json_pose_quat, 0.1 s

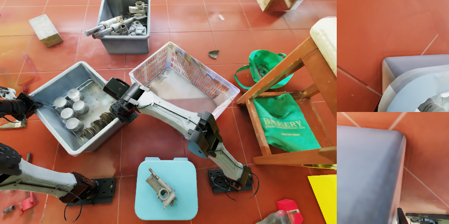R 281 180 95, -5 48 -87, -71 -63 -31, 16. L 366 551 93, 44 -3 -90, 66 -67 34, 16. Camera 57 0 709, 37 -6 -93, -7 -100 4
{"right": {"position": [0.281, 0.180, 0.095], "rotation": [0.221, -0.895, 0.368, 0.121], "gripper": 0.016}, "left": {"position": [0.366, 0.551, 0.093], "rotation": [0.103, 0.893, 0.390, 0.199], "gripper": 0.016}}

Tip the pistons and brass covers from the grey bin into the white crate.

{"right": {"position": [0.274, 0.176, 0.131], "rotation": [0.235, -0.889, 0.375, 0.114], "gripper": 0.000}, "left": {"position": [0.364, 0.546, 0.133], "rotation": [0.102, 0.894, 0.380, 0.216], "gripper": 0.000}}
